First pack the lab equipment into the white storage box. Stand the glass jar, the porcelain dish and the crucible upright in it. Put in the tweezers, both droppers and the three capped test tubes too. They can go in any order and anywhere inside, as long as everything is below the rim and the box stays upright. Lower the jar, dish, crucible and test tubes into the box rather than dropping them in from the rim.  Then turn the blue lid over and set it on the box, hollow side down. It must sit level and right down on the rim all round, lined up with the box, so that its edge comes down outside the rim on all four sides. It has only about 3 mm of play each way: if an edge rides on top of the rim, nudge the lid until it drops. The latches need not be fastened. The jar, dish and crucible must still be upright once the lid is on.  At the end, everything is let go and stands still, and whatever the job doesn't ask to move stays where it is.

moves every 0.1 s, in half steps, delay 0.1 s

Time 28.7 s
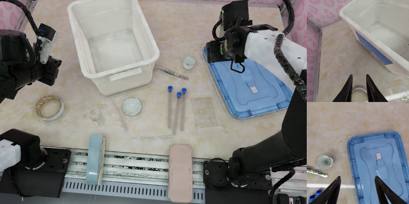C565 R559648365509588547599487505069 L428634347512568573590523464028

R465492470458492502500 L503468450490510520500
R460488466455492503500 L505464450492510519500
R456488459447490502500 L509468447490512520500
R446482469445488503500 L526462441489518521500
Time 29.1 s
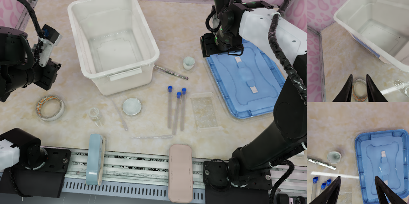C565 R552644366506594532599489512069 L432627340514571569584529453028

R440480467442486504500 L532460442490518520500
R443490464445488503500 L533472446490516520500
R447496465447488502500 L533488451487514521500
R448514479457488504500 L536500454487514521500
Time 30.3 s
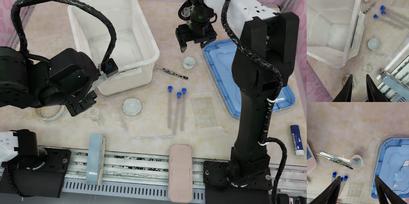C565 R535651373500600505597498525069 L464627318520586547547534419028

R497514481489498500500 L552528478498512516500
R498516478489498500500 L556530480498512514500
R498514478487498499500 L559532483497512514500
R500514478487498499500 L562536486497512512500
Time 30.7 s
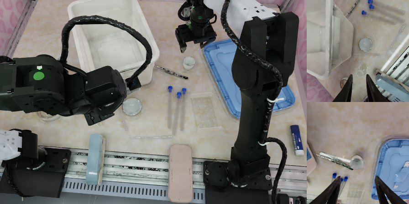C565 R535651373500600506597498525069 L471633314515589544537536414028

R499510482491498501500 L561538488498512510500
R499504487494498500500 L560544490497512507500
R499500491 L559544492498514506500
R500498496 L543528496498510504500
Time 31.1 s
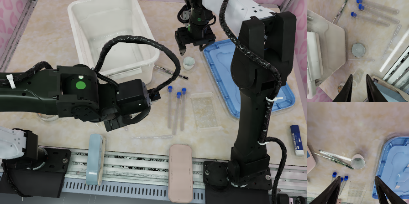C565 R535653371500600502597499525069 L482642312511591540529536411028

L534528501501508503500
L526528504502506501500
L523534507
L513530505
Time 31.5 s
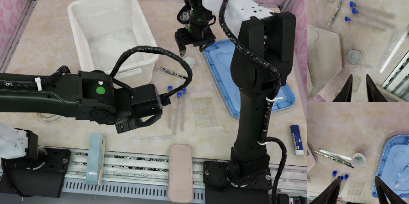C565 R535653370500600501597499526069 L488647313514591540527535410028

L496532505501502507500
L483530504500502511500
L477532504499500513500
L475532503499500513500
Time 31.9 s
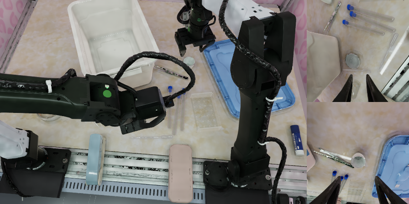C565 R535653370500600501597499526069 L489650313514591540526535410028

L472530504499500513500
L472530504498500514500
L474528507498498514500
L476524505499498513500
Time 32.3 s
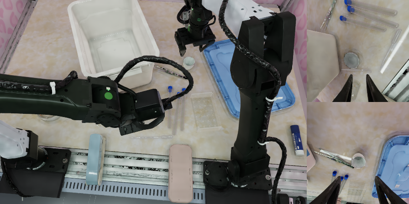C565 R535653371500600501597499526069 L487652313512591539525535410028

L477522504499498513500
L478516502500500511500
L480514502500500511500
L480514502500500511500
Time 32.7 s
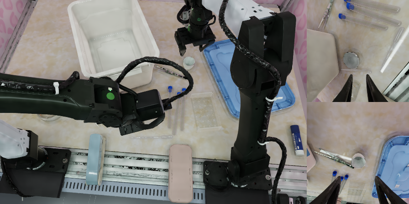C565 R535653371500600501597499526069 L487654313511591539525535410028

L480514502500500511500
L480512502501500509500
L484508502501500507500
L488504502
L493500501
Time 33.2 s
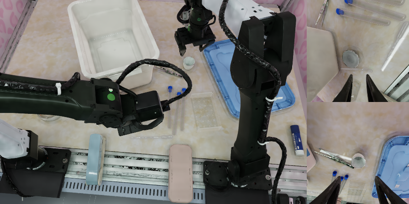C565 R535653371500600501597499526069 L485655313508592538523536410028

L495498502
L497498503
hold
hold
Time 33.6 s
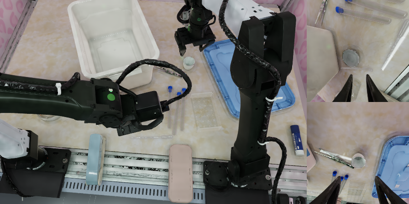C565 R535653371500600501597499526069 L484655313507592539523536410028

hold
hold
hold
hold
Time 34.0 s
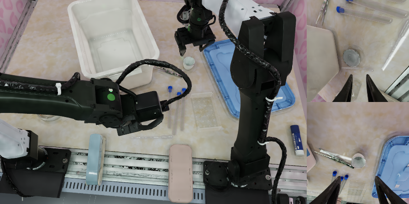C565 R535653371500600501597499526069 L484655314507592539523537410028

R498516514506500502500
R497530529512500503500
R498554527510500502500
R499574519506500502500
R502578505500500500500
R504572500498500499500
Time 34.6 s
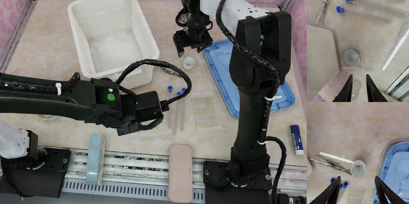C565 R534661373500600504596499526069 L484655314507592539523537410028

R506552496498500499500
R507538492498500499500
R508526490496500498500
R509520489
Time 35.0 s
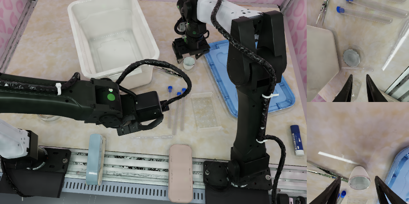C565 R534667373500600503596499526069 L484655314507592539523537410028

R508516490
R508514490
R508514490
R508514490
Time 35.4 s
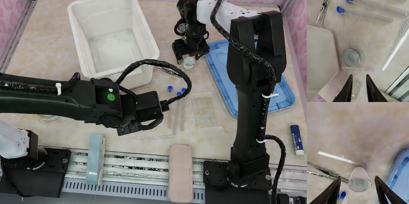C565 R534668373500600503596499527069 L484655314507592539523537410028

R508514490
R507510492
R505506498
R503504499
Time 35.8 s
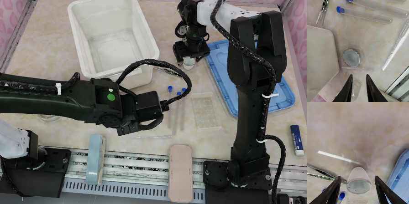C565 R535669371500600501596499526069 L484655314507592539523537410028

R503502499500500500460
R500500500500500500460
R500500500500500500460
R500498500500500500460
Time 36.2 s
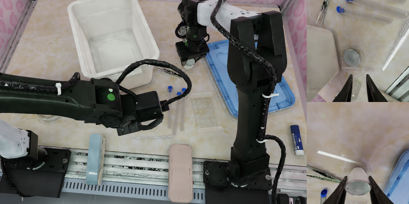C565 R535670371500600501596499526043 L484655314507592539523537410028

R500498500500500500460
R500498500500500500460
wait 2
R499490502502500501490
R498480506506500502490
R497444503506500500490
R493408501507498499490
R489368489507488499490
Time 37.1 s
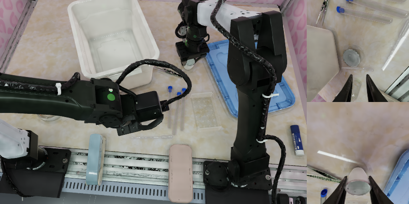C565 R535668371501600500596499526043 L484655314507592539523537410028

R486340477507480499490
R480334459507466499490
R471342449507456499490
R466360452509452499490
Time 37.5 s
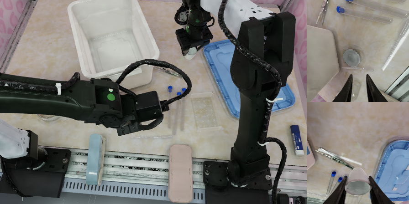C565 R532648370500600505593498538043 L484655314507592539523537410028

R464372457513452501490
R460380464519452501490
R459382468523454503490
R456384471526454506490
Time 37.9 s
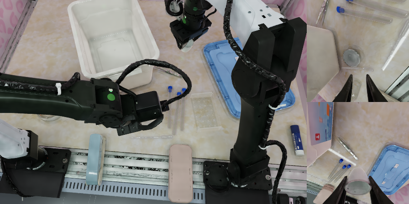C565 R526633365498600510581496558043 L484655314507592539523537410028

R452386474527454507490
R450394475527454507490
R446400478527454507490
R438420481526452506490
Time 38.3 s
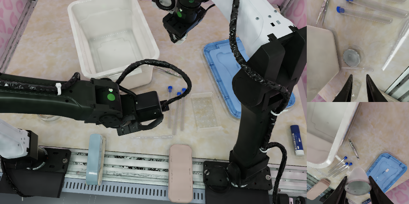C565 R519623362494598517568492573043 L484655314507592539523537410028

R434436486524454505490
R451450489518466503490
R454456492517470505490
R457462495516474504490
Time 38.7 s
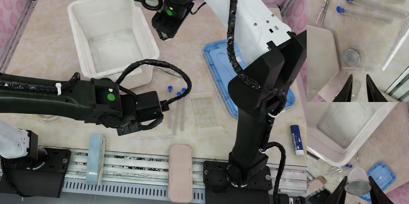C565 R510616360488597523550486585043 L484655314507592539523537410028

R457470495514476503490
R456470497513478505490
R468480500509486504490
R472488504507488503490
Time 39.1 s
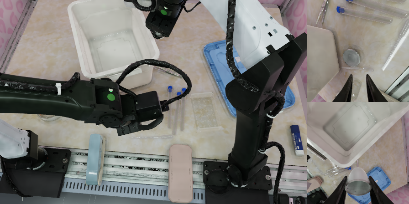C565 R505614359485596525542483589043 L484655314507592539523537410028

R472492504505490504490
R469492502507490505490
R467492502507490505490
R464490503506492507490
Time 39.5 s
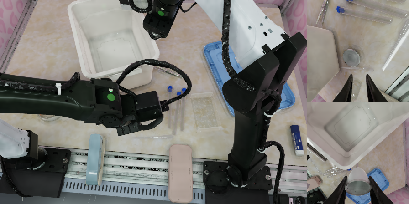C565 R503615358485596525538482591043 L484655314507592539523537410028

R467492506506492507490
R473490508506494507490
R476486505506496507490
R479482504508496507490
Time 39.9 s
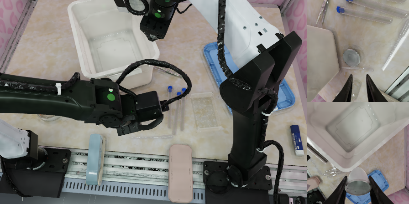C565 R501616358485596524536483592043 L484655314507592539523537410028

R479482504508496507490
R481484503508498507490
R481484503506498507490
R483484504506498507490
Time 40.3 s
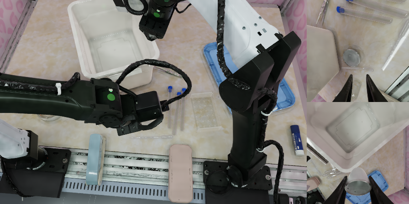C565 R501615359484596525535482592043 L484655314507592539523537410028

R488486502504500506490
R493492501
R497496501
hold
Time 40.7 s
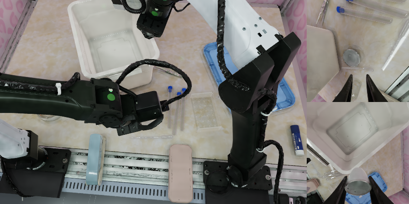C565 R499614359482595527535481592043 L484655314507592539523537410028

hold
hold
hold
hold
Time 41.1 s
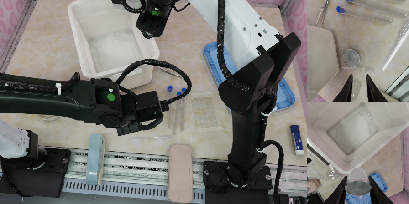C565 R499614359482595527535481592043 L484655314507592539523537410028

R488512502499490497490
R474526505499478493490
R458546509497466490490
R447566509495458485490
R447578509494456483490
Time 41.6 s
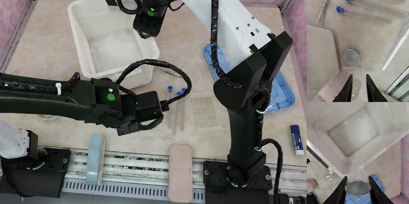C565 R494618360481595524524481595043 L484655314507592539523537410028

R452576513496456483490
R459576516495456485490
R465574516495456485490
R470580516495456485490
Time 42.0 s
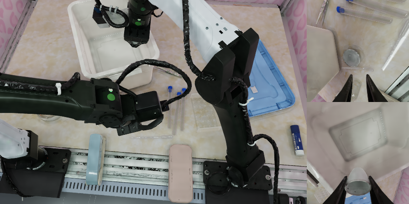C565 R486629363484597519504482598043 L484655314507592539523537410028

R474584511494454483490
R482588508492456482490
R486590507492456484490
R495592502490458483490
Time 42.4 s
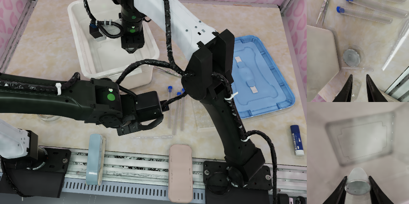C565 R482640366487598514487484598043 L484655314507592539523537410028

R499590502490460483490
R502592501490464483490 L516512509500500494500
R504592500492468484490 L531524519503502488500
R510588497493476486490 L530546527503502488500
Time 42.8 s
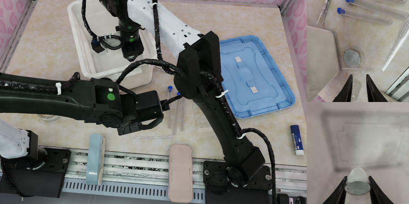C565 R480655367492599508468490594043 L486655315511591540525537410028

R516586493492484488490 L518572529
R521578487490490487490 L500588522498502506500
R523562486490494487490 L494586515496502509500
R522544483492496488490 L491570507496502509500
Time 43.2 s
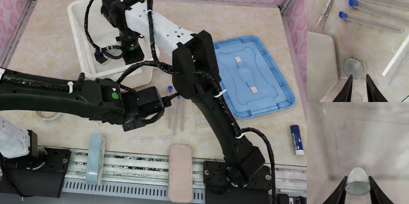C565 R481664367494600506463492593043 L488664320511590541526537411028

R525536482490496487490 L487558501496502509500
R525532480490496487490 L484544496496502509500
R525524482491496490490 L483536493496502509500
R525526482491496490490 L483532493496502509500
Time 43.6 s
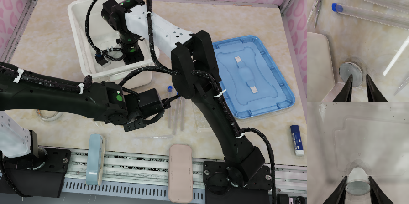C565 R481666367494600505463493593043 L487667321511591541526537411028

R524524484491496490490 L483530493496502509500
R521516485493496491490 L483532493496502509500
R519514486493496491490 L483532493496500509500
R519514484493496491490 L483532493496500509500
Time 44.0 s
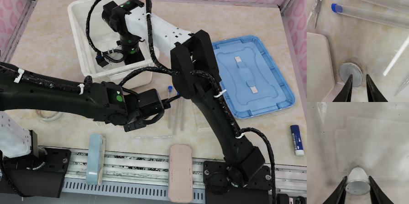C565 R481667366494600505463493593043 L488668321511591541525537411028

R521516485493496491490 L483532493496500509500
R521516485493496491516 L483530493496500509500
R518512488493498491516 L483526495496500509500
R513504490496498494515 L491514496496500505473
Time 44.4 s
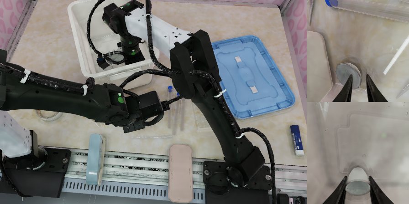C565 R482669365496600503461496592050 L486670320508591540524537410028

R509504493 L496506498497500501473
R504504500 L498502499498500499490
R504502500 L499502497498500499495
L499502497500500500495
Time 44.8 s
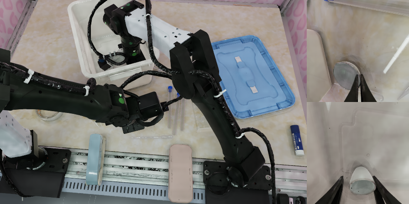C565 R483669364498600502460498592058 L485671320507591540524537410006

L497502497499500502495
R503472499499504497500
R504440495
R502440496
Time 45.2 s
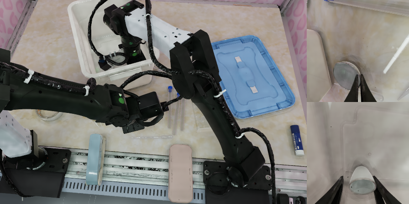C565 R484667364499600501460499592058 L485671320507591540524537410006

R500430496502510505500 L501498498498500499495
R498426495503514508500 L503492499499500497495
R494412500507516514500 L503488499500500496495
R483382510515522528500 L504450495502502494495
